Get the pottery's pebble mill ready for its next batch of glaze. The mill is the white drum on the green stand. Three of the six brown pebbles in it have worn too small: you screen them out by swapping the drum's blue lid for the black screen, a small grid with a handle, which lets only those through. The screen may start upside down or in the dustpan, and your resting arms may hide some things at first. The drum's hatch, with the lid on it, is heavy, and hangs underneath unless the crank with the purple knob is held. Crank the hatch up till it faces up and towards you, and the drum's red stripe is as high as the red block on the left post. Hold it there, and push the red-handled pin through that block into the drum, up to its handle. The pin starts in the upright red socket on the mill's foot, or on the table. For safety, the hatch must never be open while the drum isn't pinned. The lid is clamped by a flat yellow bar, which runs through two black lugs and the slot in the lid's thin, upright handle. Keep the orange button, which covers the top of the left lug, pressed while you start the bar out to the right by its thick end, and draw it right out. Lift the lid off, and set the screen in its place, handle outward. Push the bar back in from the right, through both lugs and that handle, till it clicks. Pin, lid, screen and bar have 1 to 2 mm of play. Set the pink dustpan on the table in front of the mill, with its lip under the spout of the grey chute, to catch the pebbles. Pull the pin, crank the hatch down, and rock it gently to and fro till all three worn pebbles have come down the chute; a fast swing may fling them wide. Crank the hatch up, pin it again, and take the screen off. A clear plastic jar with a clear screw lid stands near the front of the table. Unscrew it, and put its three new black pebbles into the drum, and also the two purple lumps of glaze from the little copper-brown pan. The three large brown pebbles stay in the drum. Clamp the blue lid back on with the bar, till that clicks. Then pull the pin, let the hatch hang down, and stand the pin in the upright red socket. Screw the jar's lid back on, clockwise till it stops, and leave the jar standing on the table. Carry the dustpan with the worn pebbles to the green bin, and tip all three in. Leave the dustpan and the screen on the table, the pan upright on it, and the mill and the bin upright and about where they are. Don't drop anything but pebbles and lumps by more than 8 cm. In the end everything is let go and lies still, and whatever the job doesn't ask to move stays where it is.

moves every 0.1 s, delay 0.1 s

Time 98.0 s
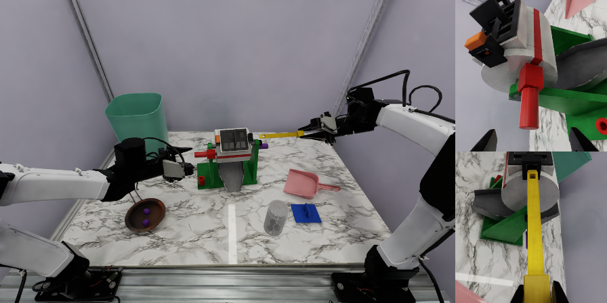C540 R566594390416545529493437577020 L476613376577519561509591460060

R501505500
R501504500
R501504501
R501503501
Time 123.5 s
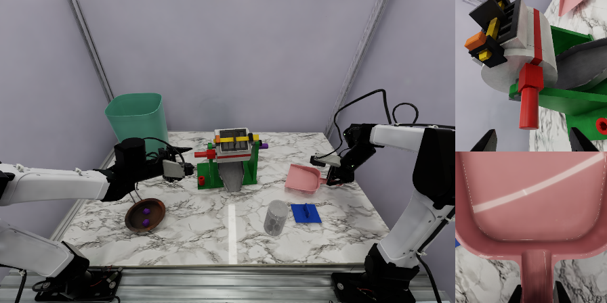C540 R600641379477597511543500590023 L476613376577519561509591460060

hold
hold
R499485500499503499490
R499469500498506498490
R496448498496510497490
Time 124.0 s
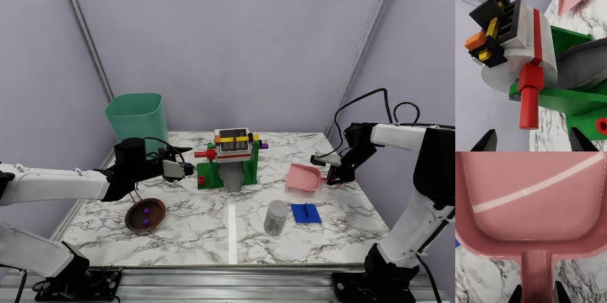C540 R600639379477597511544500590023 L476613376577519561509591460060

R493435494494513496490
R479439481492517495490
R467448469490520495490
R453471456489521495490
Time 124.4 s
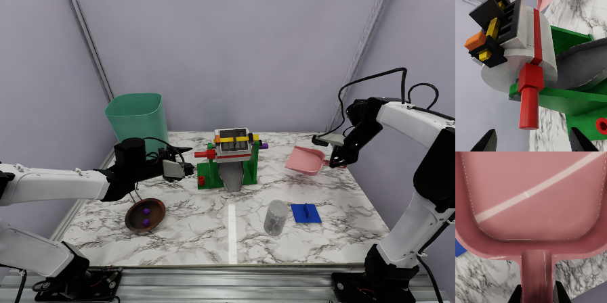C540 R596619381481597516553497585023 L476613376577519561509591460060

R447485454490522495490
R445496457492523495490
R445502461493525494490
R446508464494526494490
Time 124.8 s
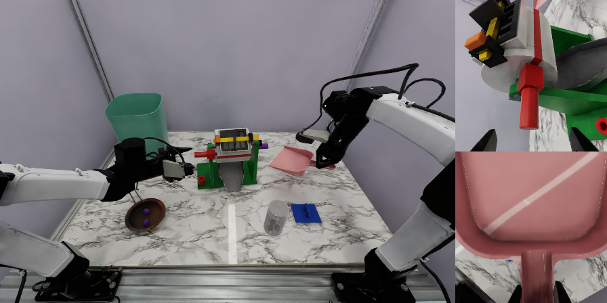C540 R576610368485598512563500578023 L476613376577519561509591460060

R446509466496526494490
R446509468498526494490
R445508471500527495490
R443508475502527496490
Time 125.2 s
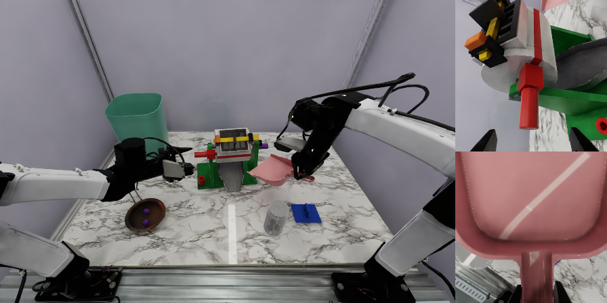C540 R556610355490599510574501567023 L476613376577519561509591460060

R441509480503527496490
R439510481504526497490
R439511481505526497490
R440515481506526497490
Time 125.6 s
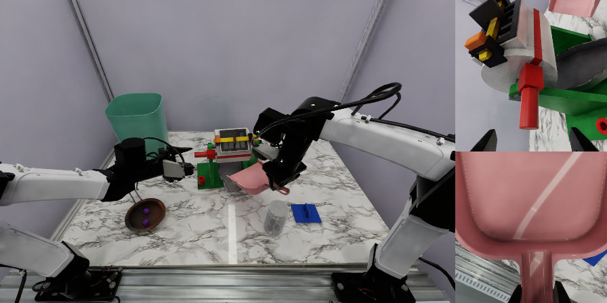C540 R535610344492599512584500553023 L476613376577519561509591460060

R441519481506526497490
R455540486507526498490
R467557491508527499490
R486572499509525501490
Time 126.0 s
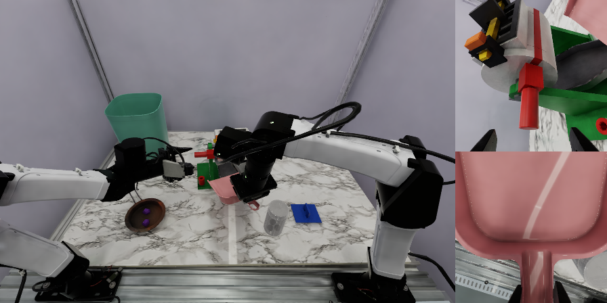C540 R517615334495599516593499537023 L476613376577519561509591460060

R492579507510523503490
R494573512510518504490
R490557515511513506490
R487540517510508507490
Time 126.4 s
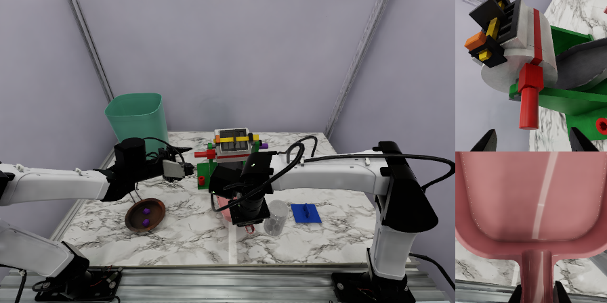C540 R518636332501598519598496518023 L476613376577519561509591460060

R489534516509505505490
R494526513507503501490
R498521511506502499490
R501518510505502497490
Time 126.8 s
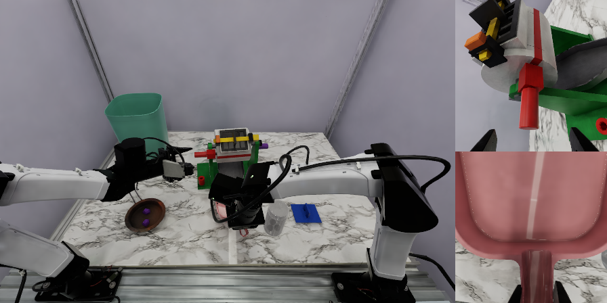C540 R515642333494597523599503514023 L476613376577519561509591460060

R504518508504501496490
R506518508504501495490
R506518507504501495490
R506516506503501495490
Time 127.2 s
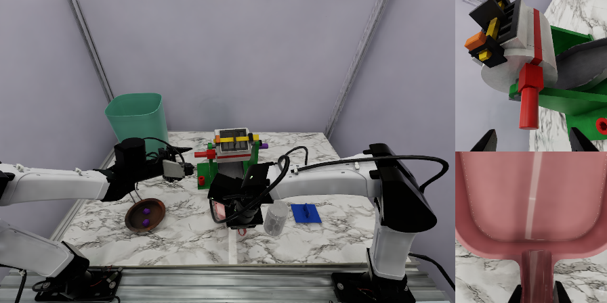C540 R514643334494597524599503513023 L476613376577519561509591460060

R505510505502501497490
R502503503
R501499502
R500498501
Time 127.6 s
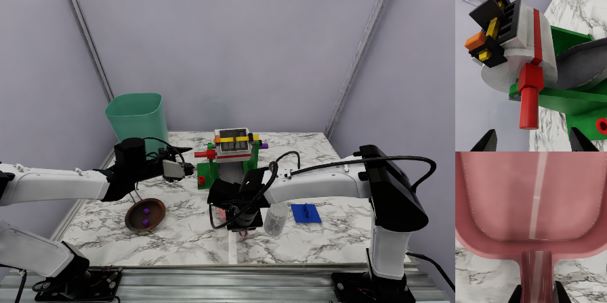C540 R515647335497596527599499513023 L476613376577519561509591460060

R501498501
hold
hold
R500498499
R500498499
R500498499
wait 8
R499500504499500500490
R500501509498501499490
R499502514
R497502518
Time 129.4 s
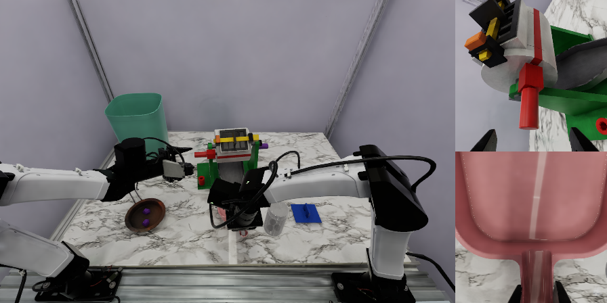C540 R516647336498596527599499512023 L476613376577519561509591460060

R494504519
R494507518499497499490
R494509516499497498490
R494510514499496499490
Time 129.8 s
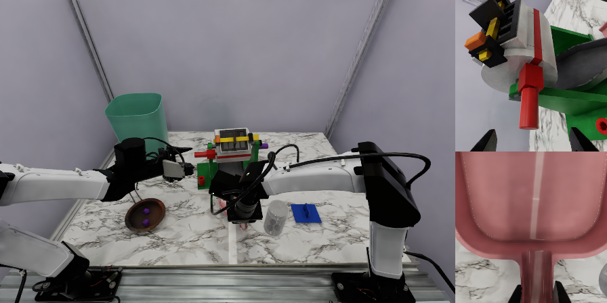C540 R516646341498597526600499509023 L476613376577519561509591460060

R492509510499496499490
R493508506499497500490
R492506504499497500490
R492505504
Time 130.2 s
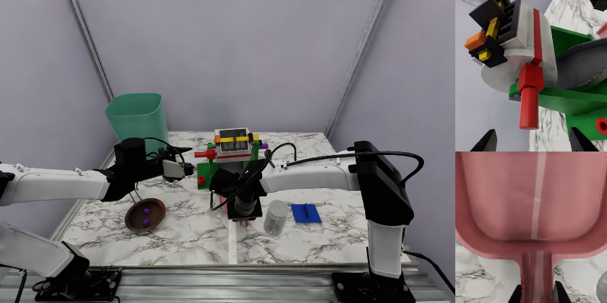C540 R516647343500597526600498510023 L476613376577519561509591460060

R492505504
R492505504
R494505503
R496504502
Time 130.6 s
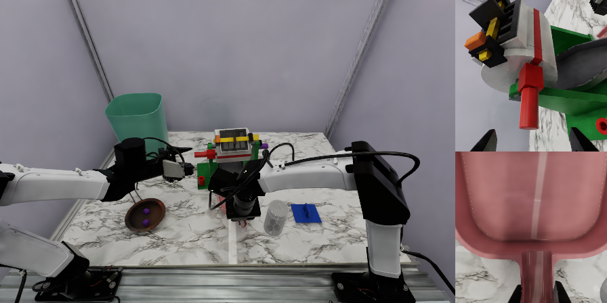C540 R515648344499597525599498511023 L476613376577519561509591460060

R498502501
hold
hold
R501501499
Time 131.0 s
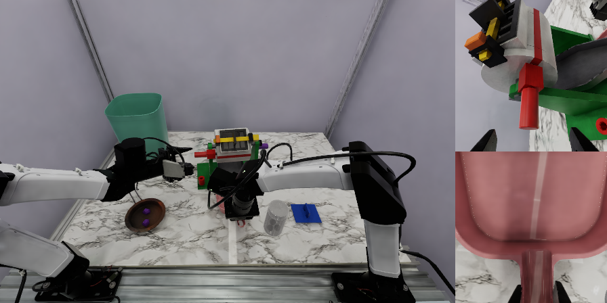C540 R514648345498597525599499512023 L476613376577519561509591460060

R502501499
R501501499
R501501499
R502501499
R502501499
R502501499
R502501499
R501501499
R501501499
R501501499
hold
hold
R501501499500500500505
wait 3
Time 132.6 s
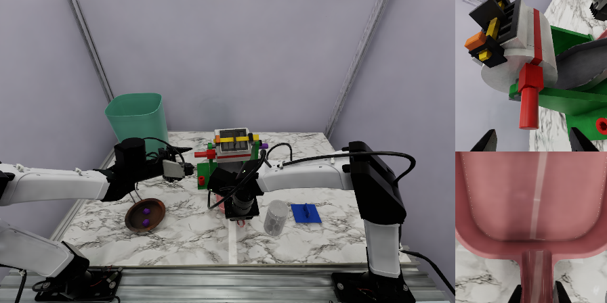C540 R514648345498597525599499512023 L476613376577519561509591460060

hold
R501501499500500500514
R501501499500500500511
R501501499500500500508
hold
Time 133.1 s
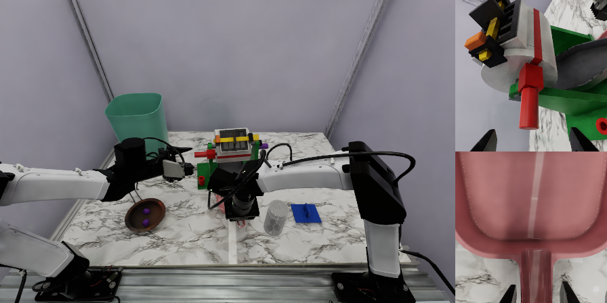C540 R514649344498597525599498512034 L476613376577519561509591460060

hold
R499498501
R499498501500500500516
R499498501500500500516
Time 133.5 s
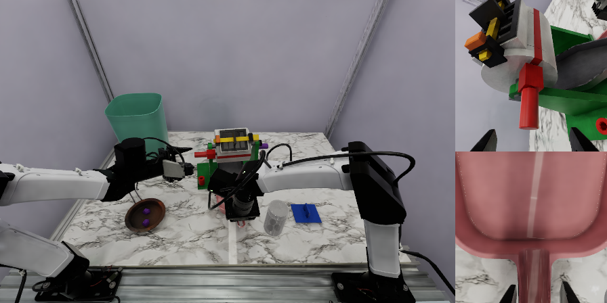C540 R515649344499597525599498512037 L476613376577519561509591460060

R499498501500500500511
R499498501
R499498501
R499498501
R499498501
R498498501
R498492500
R498485499
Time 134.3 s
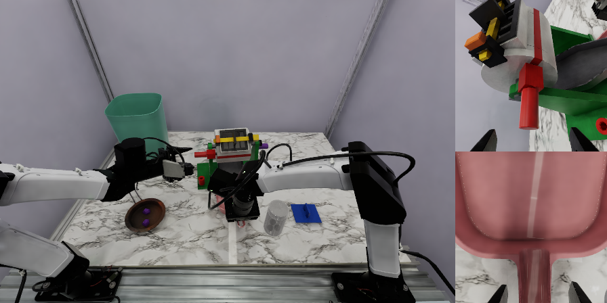C540 R514649344499597525599498512049 L476613376577519561509591460060

R499476498
R501469496
R509454497499493503505
R517441498497485505505
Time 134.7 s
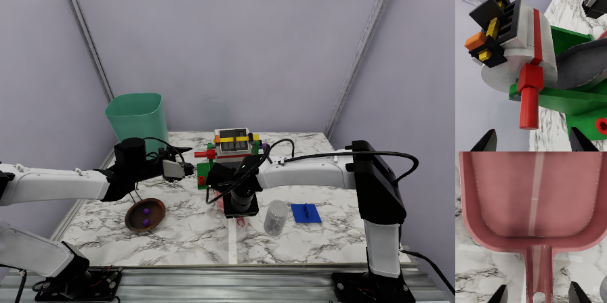C540 R513644345498597525599499513050 L476613376577519561509591460060

R530429502496473509509
R538420509495464513506
R547426514499457516505
R553439514503452516500
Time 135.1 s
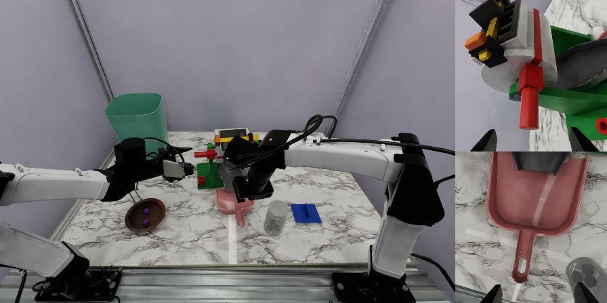C540 R521624348484597520594509532059 L476613376577519561509591460060

R550462519509449515500
R545481525514448514500
R535497535520448514500
R526504544525449517500
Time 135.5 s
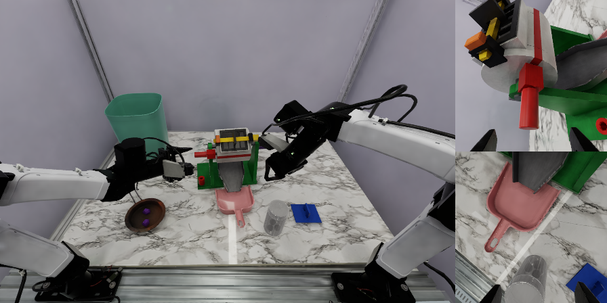C540 R540611358465592517575517564060 L476613376577519561509591460060

R517504550531450519500
R510500554536451520500
R500500556540453518500
R493503557542455516500
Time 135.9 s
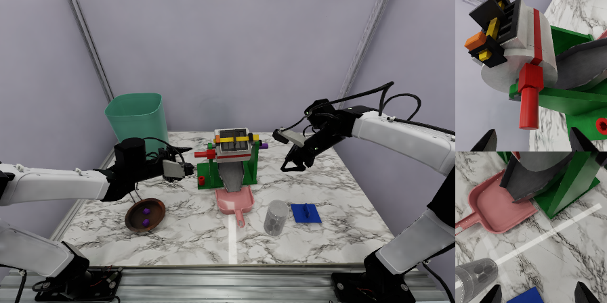C540 R552613375446582520544506590060 L476613376577519561509591460060

R486505555544459513500
R483502555546462513500
R481499553546466512500
R482496551545469512500
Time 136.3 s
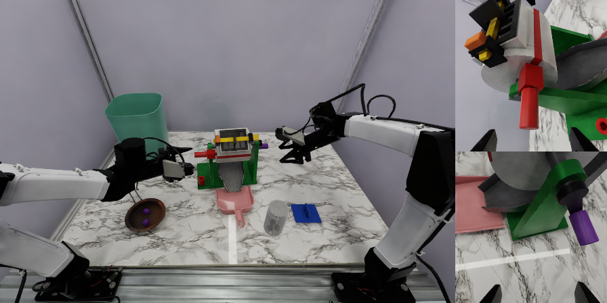C540 R552618391431568525512476596060 L476613376577519561509591460060

R484492543540474511500
R486486537535478510500
R488480524527484509500
R490478513519489507500
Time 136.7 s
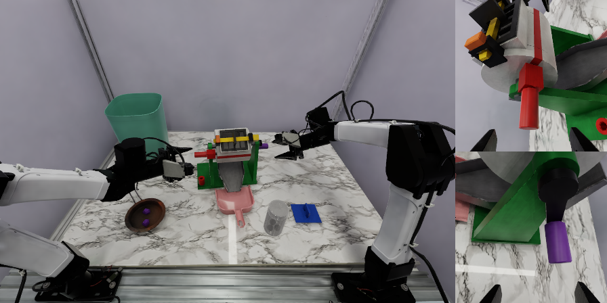C540 R550622403422556528495449586060 L476613376577519561509591460060

R492482505512492506500
R493485502508494505500
R494487501506495505500
R495488501505496505500
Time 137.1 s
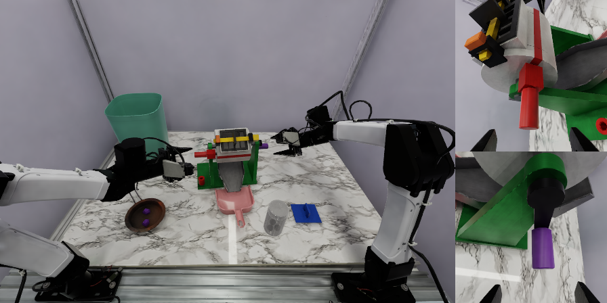C540 R549620405419551529491441580060 L476613376577519561509591460060

R496490501504497504500
R498493501502498503500
R499496501
hold
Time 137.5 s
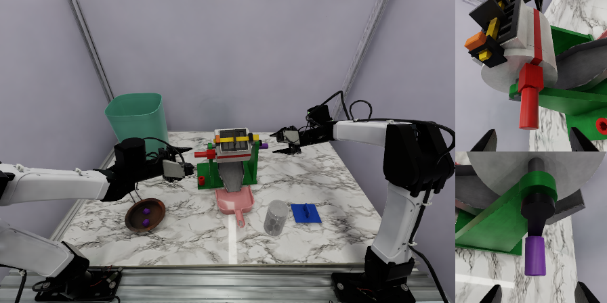C540 R547617405416547528491437578060 L476613376577519561509591460060

hold
R501503499
R501503499
R501503500
R501503500
R501503499
R501503499
R501503499
R501502499
R500502499
R500502499
R500503499
R500502499
R500502499
R500502499
R494506501 L506501504
R489509503 L511501508500501500500
R484512505 L515502512
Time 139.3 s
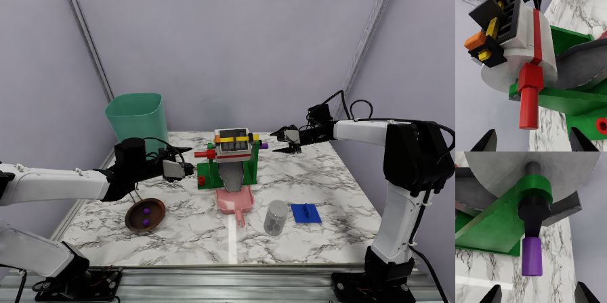C540 R547617406416546528491437577060 L477613376577519561509591459060

R481512507 L517498514501501500500
R479508506 L517493512502501499500
R481505506 L516491512503501498500
R483503508 L515493511503500498500
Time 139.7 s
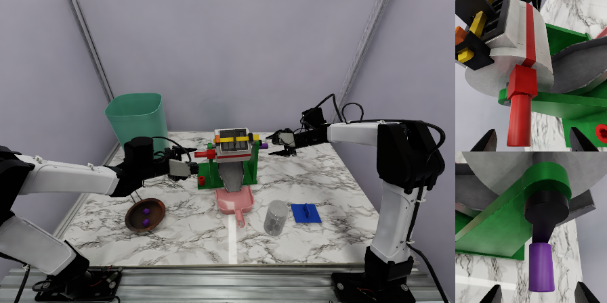C540 R544622406416548527490439579060 L480616379578522559507590457060

R484502508 L515494511503500498500
R484502508 L511493508503500498500
R483501508 L508491506503500498500
R486497508 L505490504503500498480
